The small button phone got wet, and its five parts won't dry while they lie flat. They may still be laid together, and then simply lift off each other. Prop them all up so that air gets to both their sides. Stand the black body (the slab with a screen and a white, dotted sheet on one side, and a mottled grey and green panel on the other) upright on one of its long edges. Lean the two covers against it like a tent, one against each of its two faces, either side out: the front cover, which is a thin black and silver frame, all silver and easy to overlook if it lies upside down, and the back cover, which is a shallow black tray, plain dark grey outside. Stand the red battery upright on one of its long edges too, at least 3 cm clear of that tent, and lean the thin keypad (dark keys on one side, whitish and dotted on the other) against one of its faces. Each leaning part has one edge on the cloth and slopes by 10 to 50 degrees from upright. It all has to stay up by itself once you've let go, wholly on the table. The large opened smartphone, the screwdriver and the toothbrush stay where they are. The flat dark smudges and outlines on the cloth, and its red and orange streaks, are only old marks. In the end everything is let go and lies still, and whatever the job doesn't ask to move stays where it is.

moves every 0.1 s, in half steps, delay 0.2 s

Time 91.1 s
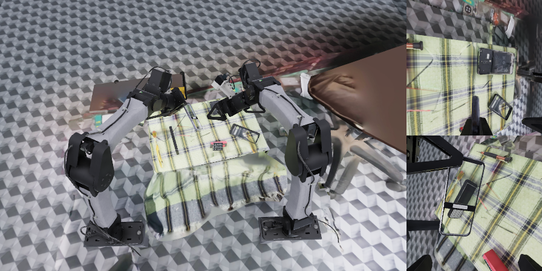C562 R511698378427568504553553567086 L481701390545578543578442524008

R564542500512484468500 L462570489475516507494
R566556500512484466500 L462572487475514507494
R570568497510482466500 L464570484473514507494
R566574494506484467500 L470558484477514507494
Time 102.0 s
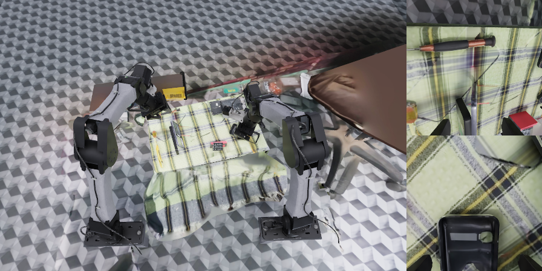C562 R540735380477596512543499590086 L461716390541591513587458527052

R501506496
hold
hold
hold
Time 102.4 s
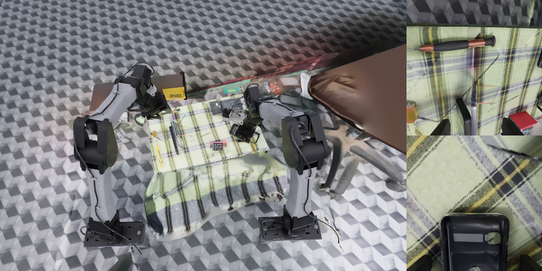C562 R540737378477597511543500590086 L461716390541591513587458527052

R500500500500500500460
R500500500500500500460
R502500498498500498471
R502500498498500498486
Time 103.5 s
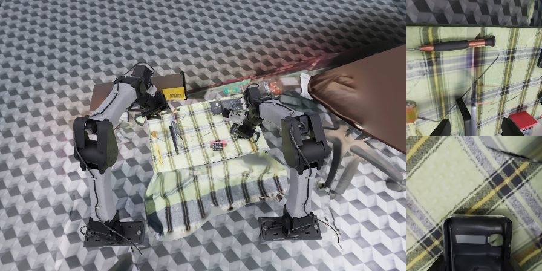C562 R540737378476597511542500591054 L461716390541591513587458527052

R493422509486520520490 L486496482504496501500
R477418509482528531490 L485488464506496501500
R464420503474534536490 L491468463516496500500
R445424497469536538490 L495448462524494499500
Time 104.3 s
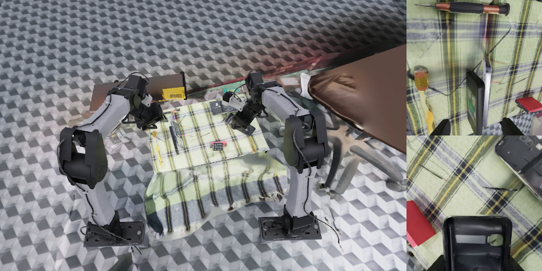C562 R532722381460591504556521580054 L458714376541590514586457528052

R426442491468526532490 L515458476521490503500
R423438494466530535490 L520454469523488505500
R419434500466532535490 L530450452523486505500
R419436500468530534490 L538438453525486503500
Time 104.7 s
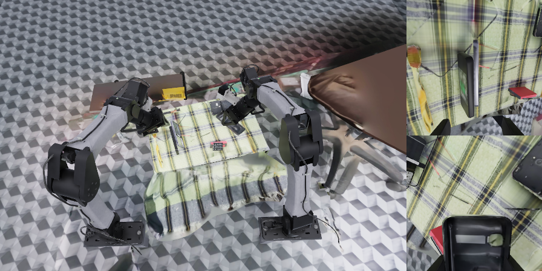C562 R522716381447585499561539569054 L461707368540589521586455526052

R427440499470526532490 L536440467525484503500
R434444502472526532490 L537446475523480503500
R437446508474526532490 L539452477523480505500
R439446512476524531490 L543452476523478505500
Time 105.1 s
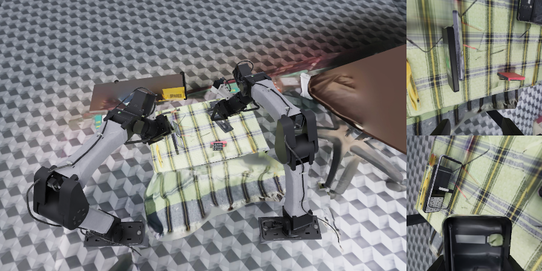C562 R512710381437577496563555555054 L469699357540587529585453523052

R438444518480524533490 L549450486525478503500
R440444522482524535490 L554448495525476503500
R442446521484524534490 L557446505527474503500
R450450518482524535490 L567442532532474500500
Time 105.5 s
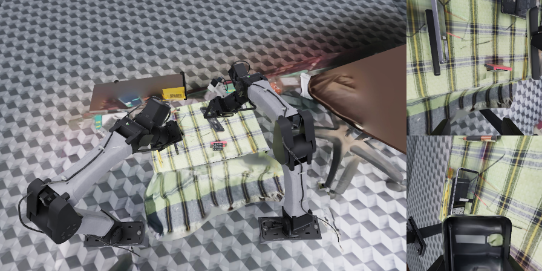C562 R504706380429570494563567539054 L478693349538586535586454522052

R455456514480524537490 L569448554532472500500
R465454510486520532490 L554468562528474500500
R473446513490520532490 L546484573526476501500
R480434517496518531490 L540488578526478499500
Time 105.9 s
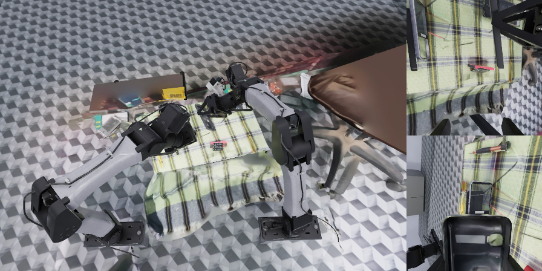C562 R499706381421561495559578522054 L489687348535583545585452522052

R486428514502514528490 L534492580524482497500
R488422514509508523490 L530500575522486495500
R489418511515504520490 L524508563518488496500
R491420509516500518490 L522506560518490496500
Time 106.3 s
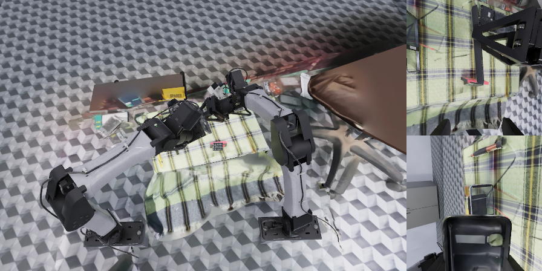C562 R497709382417556497555583509054 L494689355530581550585453524052

R493426507514500514490 L517502554516490496500
R493430505514498514490 L513500553516490496500
R494436503514498512490 L510500551516490496500
R497454504511498509490 L510500549514490496500
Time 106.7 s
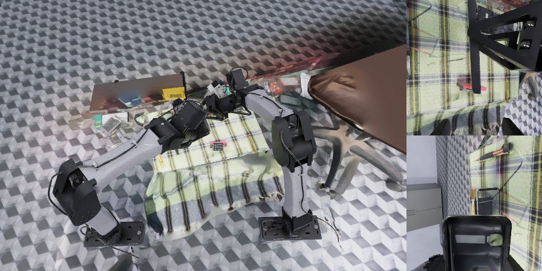C562 R496706383415553499553585509054 L497693358530580551585453524052

R499478504506500503490 L508500545514490498500
L508502543514490498500
R501508504 L508502545514492498500
R501508504 L506500544514492498500
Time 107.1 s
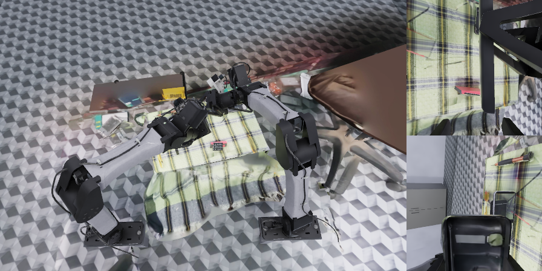C562 R495698383413548501548586515054 L498694360531580552584452524052

R501506504 L503502542512490498500
R501506504 L503498538512492498500
R501506504 L505496536512492498500
R501506504 L502496534512492498500
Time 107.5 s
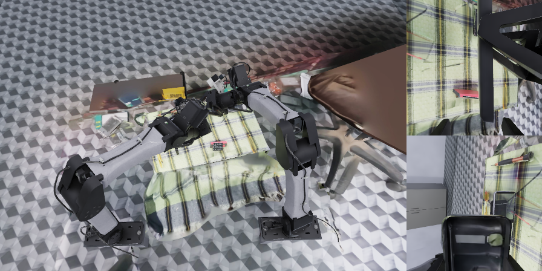C562 R495698383412548501548586515054 L499695362531579552584451525052

R501506504 L502496534512492500500
R500506502 L502496534512492500500
R500506502 L502496534512492500500
R501506504 L502494530510494499500
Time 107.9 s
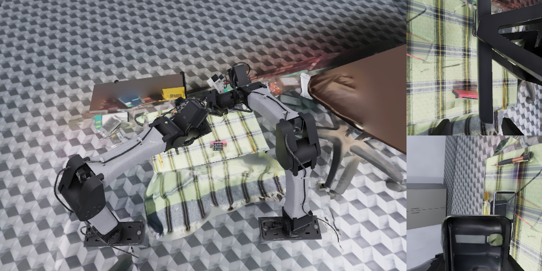C562 R495698383412548501548586515054 L499695362531579553584451525052

R500506502 L501488522508494499500
R501506504 L502486514508496499500
R500506502 L503490506
R500506502
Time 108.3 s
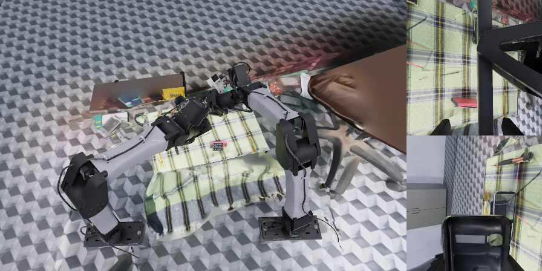C562 R495698383413548502548586515054 L499696366529577556583450525052

R500506500 L501500496
R500506500 L503502494
R500504500 L501502496
R500504500 L499502496
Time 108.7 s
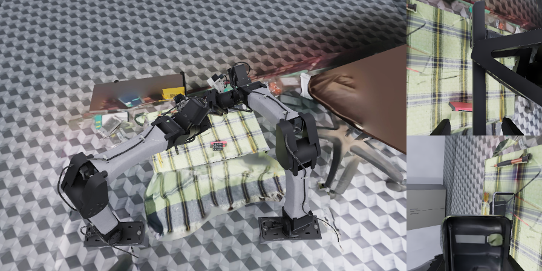C562 R495698383413549502549586515054 L499695367528576559583450525052

R500504500
R500506498 L499502496
R500506498
R500506498
R500506498
R500504498
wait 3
L500502498498502500460
L500502498498502500460
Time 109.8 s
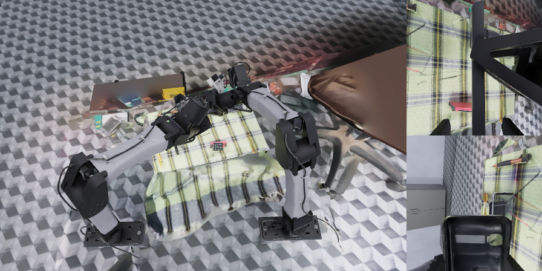C562 R495698383413549502549586515054 L499695367528576559583450525052

L500502498498502500467
L499502496498502500488
L499502496498502500492
L499502496498502500492
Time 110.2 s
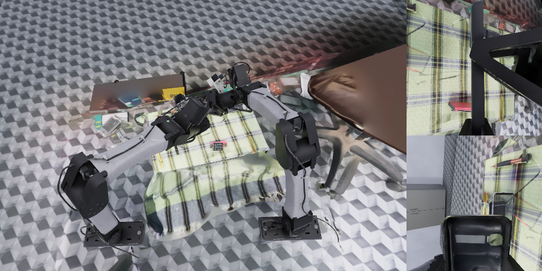C562 R495698383413549502549586515054 L499695367529576559583450525010

L499502496498502500492
R502502500498500500523 L499502496
R502502500498500500523 L501502496
R500502500498500500517
hold
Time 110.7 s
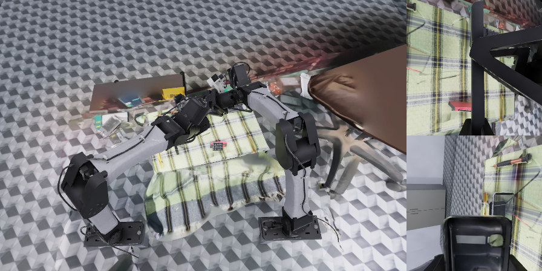C562 R495698383413549502549586515067 L499695367529576558583450525010

hold
hold
R510494499
R520488499
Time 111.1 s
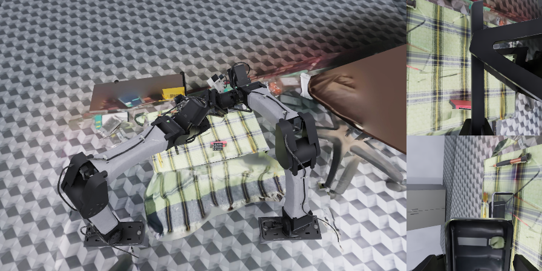C562 R495698383413549502549586514075 L499695366529577557583450525010

R536480497
R550468500
R548460496510496497500 L498498498499498508492
R539452491515492492500 L494496497496498517492
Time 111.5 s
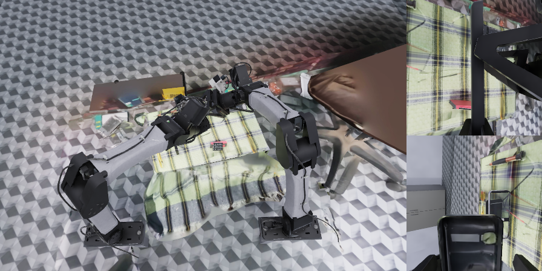C562 R498699384414550502550586511076 L499695366529577557583450525010

R548444480524488481500 L485494492492498531492
R563442472531486472500 L476500487491498541492
R586444463532488468500 L463516478488498550492
R599442457534490467500 L450526472486498552492
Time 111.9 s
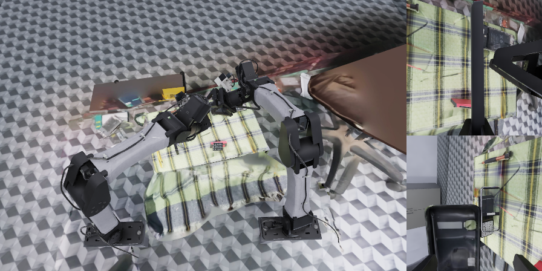C562 R504698383416555501554583515076 L499692366526579556585455525010

R593444458532490470500 L446528475486496550492
R593454452530490470500 L442526475488496550492
R594474444524488469500 L442524473490496550492
R591486440518490469500 L442522473490498548492
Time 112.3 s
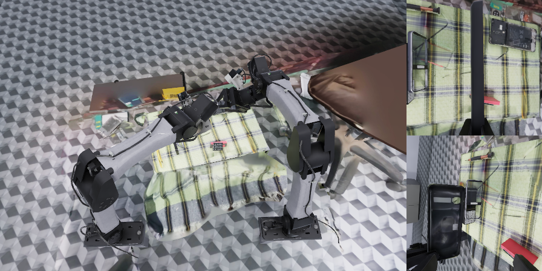C562 R517692381425566506564571527076 L495693363510586551592473527010

R595488442518490469500 L440524473490498548492
R595486440521488471500 L436524474490498548492
R591482440521488473500 L438524474490498548492
R591484440521488471500 L438526472490498550492
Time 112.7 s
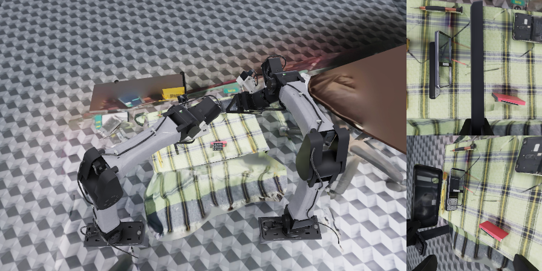C562 R530692376434574510572560535076 L490696360495588546595491528010

R591486438523488471500 L438526474490498550492
R587490439521488471500 L438524474492498549492
R591492438520488469500 L436526474492498549492
R591494440522486467500 L434530472490500552492
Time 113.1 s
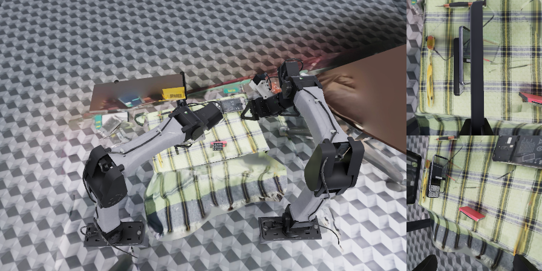C562 R543691370442580515577548542076 L483700356479589541596509528010

R584496443520486467500 L434532472490500552492
R582500443524486463500 L425550467491498543492
R580504444525484459500 L417566462494496535492
R559502454520486467500 L432552470497496525492
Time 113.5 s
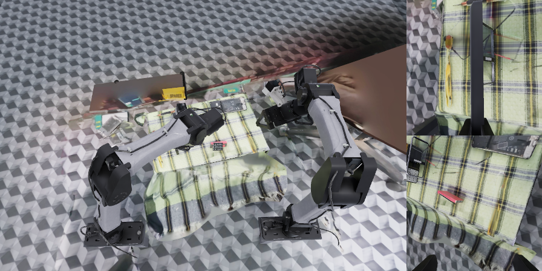C562 R556691364453585522581533549076 L478703354466586539593525527010

R543500470520488469500 L458538487505498511492
R528502482521488473500 L480524503514498502492
R522504485521490473500 L478530501512498502492
R519498492521492477500 L480526501512498502492
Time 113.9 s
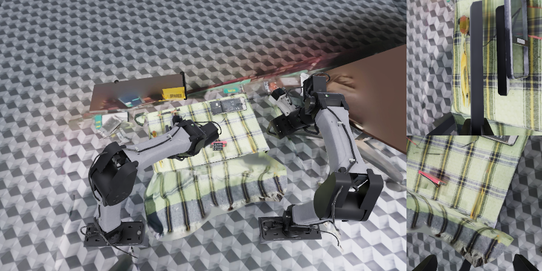C562 R564692358464590525582518554076 L469715348456584532589538524010

R514490498520494483500 L488518503512498502492
R510488501517496488500 L493514505512498502492
R506488499513496490500 L495510507510498503492
R504488498511496493500 L492514503509498505492
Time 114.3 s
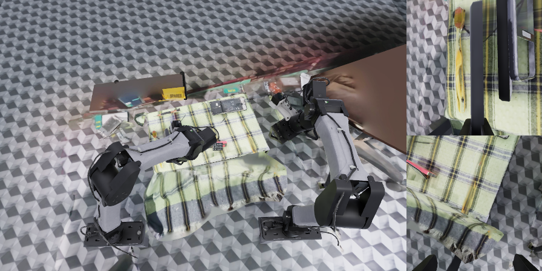C562 R566694357470591528582509557076 L469720348457584533590536525010

R503488496511496493500 L490516499507498507492
R503488496511496495500 L490520497505498509492
R502488498509496495500 L489524495505498511492
R502492500506498497500 L489524493503498512492
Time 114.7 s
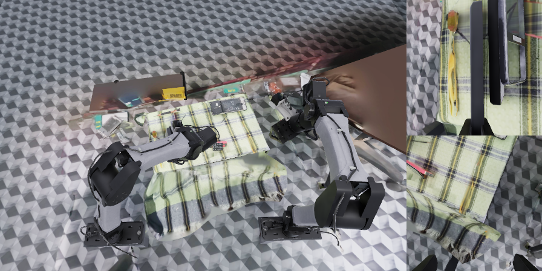C562 R567694357472591530582507558076 L470721349459584535591533525010

L485522494503498512492
L481518494504496514492
L479516495504496514492
L479514495504496514492
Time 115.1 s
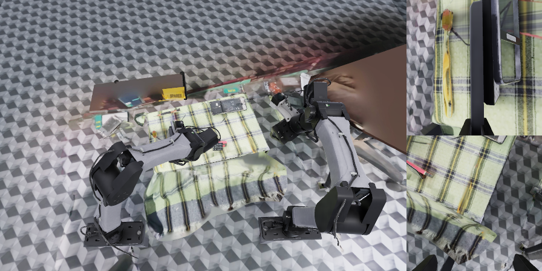C562 R567692357473591532581503559076 L471723349460584536591532525010

L479512495503496512492
L481510494502498512492
L487506496501498508492
L494502497
